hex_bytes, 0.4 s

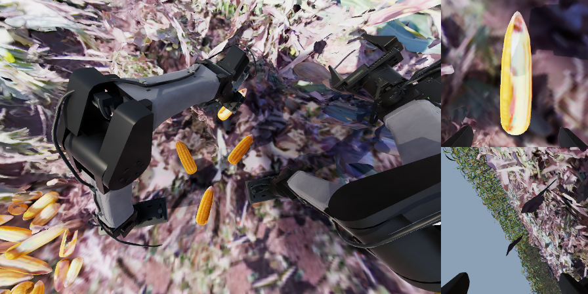R 365 282 340, -29 20 93, -38 87 -31, 80. L 68 495 330, 27 89 38, 78 3 -62, 75. Camera 715, 7 96 26, 100 -7 0

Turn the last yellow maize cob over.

8007FC8008008008001F08127C587A7FD8057FA2BA
